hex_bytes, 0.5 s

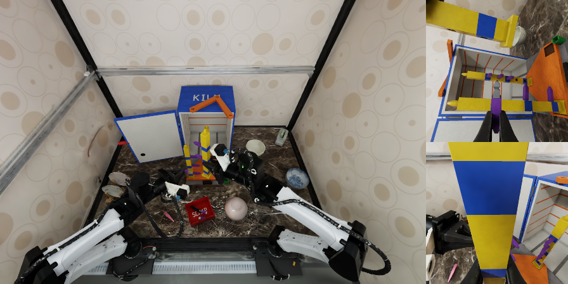R -22 571 381, -83 18 52, 53 0 85, 22. L -133 661 390, 70 18 69, 4 96 -29, 9. Camera 907, 0 77 64, 100 0 0

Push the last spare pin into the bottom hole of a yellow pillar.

800800800800800800FFF81D8578A585A8AD906FFF
